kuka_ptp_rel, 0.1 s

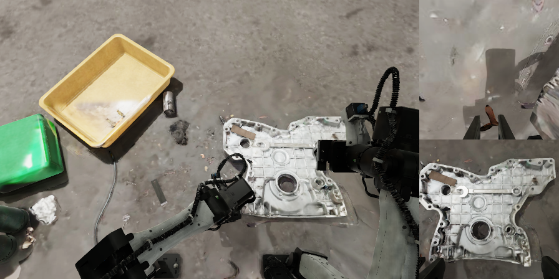R joints -13 77 98 -85 -7 -11, 273 -268 306, 45 2 -89, 0 -100 -2, 94. L joints -55 88 53 -46 5 -66, 154 -14 57, 2 -19 -98, 18 -97 19, 18. Camera 63 36 885, 38 0 -92, 1 -100 0

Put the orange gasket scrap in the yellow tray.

L: PTP_REL {A1 2.12, A2 -0.83, A3 0.69, A4 -1.76, A5 -0.38, A6 1.89}
L: GRIP(0.0)
